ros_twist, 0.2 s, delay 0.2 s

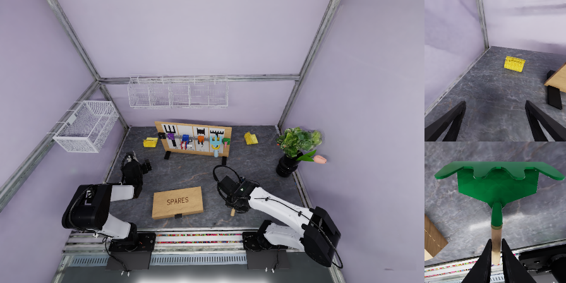R 148 -176 70, 18 1 -98, -30 -95 -6, 15. L 382 364 94, 86 36 -37, 37 -93 -5, 93. Camera -120 -66 886, 63 0 -77, -1 -100 -1

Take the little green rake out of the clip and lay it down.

right_twist: {linear: {x: -0.004, y: -0.001, z: -0.061}, angular: {x: 0.00, y: 0.04, z: -0.01}}
right_gripper: {position: 0.008}
left_twist: {linear: {x: 0.000, y: 0.000, z: 0.000}, angular: {x: 0.00, y: 0.00, z: 0.00}}
left_gripper: {position: 0.093}
